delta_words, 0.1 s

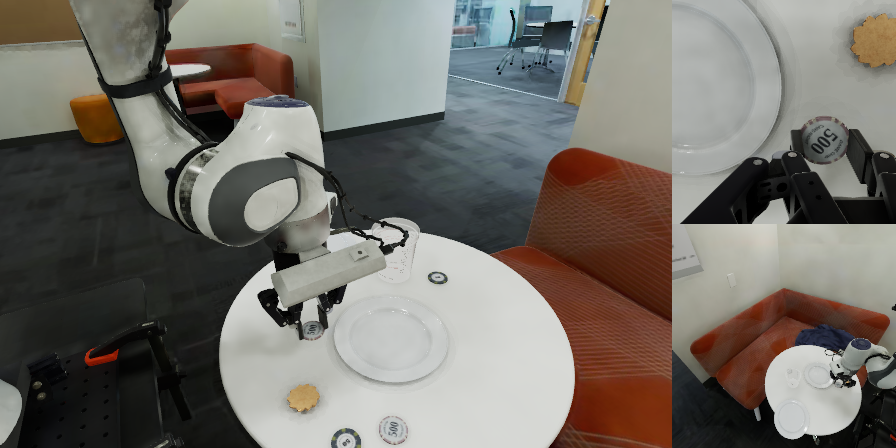R -59 438 432, 3 100 1, -89 3 -45, 38. Camera 509, -2 51 86, 100 5 0

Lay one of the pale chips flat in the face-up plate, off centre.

R right 74 down 13 away 47 tipnear 1 ccw 1 tipleft 1 close 18
